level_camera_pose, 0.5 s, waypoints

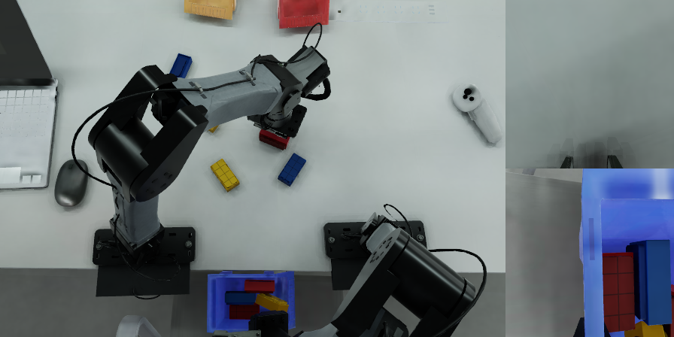R 2 848 -78, -38 89 24, 1 -25 97, 7. L 51 773 333, 6 98 16, 91 2 -41, 25. Camera 1105, 0 96 29, 100 0 0
R501712231462589524501475597007 L513693333506598516591502459025

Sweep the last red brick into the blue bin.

R501712231462589524501474597000 L502693307498600491598500481024
